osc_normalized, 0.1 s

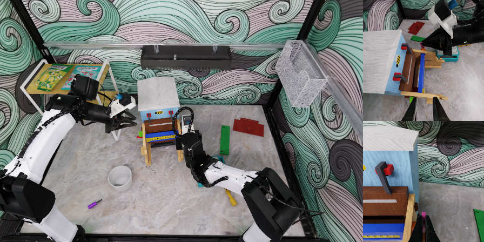R 407 -75 214, 96 16 -21, 17 -99 2, 4. L 355 114 318, 24 -77 -59, -97 -21 -12, 21. Camera -124 -68 885, 65 1 -76, 1 -100 0

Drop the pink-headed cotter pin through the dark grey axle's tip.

[0.000, 0.000, 0.000, 0.000, 0.000, 0.000, 1.00, 0.000, 0.000, 0.000, 0.000, 0.000, 0.000, 0.55]
